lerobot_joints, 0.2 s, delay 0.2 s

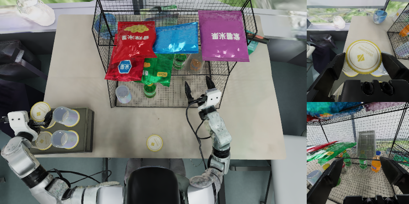R joints -28 -36 -17 -28 54 48 -6, 379 -168 232, 96 26 -1, 26 -96 -10, 81. L joints -4 81 44 22 -39 54 -46, 281 433 200, 84 3 -54, 4 -100 1, 78. Camera 136 -3 843, 26 0 -96, -3 -100 -1
{"right_j1.pos": -28.4, "right_j2.pos": -35.6, "right_j3.pos": -16.5, "right_j4.pos": -27.6, "right_j5.pos": 54.3, "right_j6.pos": 48.0, "right_j7.pos": -6.2, "right_grip.pos": 99, "left_j1.pos": -3.9, "left_j2.pos": 81.2, "left_j3.pos": 43.9, "left_j4.pos": 21.6, "left_j5.pos": -38.7, "left_j6.pos": 54.0, "left_j7.pos": -46.2, "left_grip.pos": 95}

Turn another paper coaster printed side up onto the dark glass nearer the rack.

{"right_j1.pos": -29.6, "right_j2.pos": -35.4, "right_j3.pos": -13.8, "right_j4.pos": -27.7, "right_j5.pos": 49.1, "right_j6.pos": 46.4, "right_j7.pos": -9.6, "right_grip.pos": 100, "left_j1.pos": -7.2, "left_j2.pos": 84.5, "left_j3.pos": 38.7, "left_j4.pos": 31.8, "left_j5.pos": -36.9, "left_j6.pos": 50.4, "left_j7.pos": -47.6, "left_grip.pos": 80}
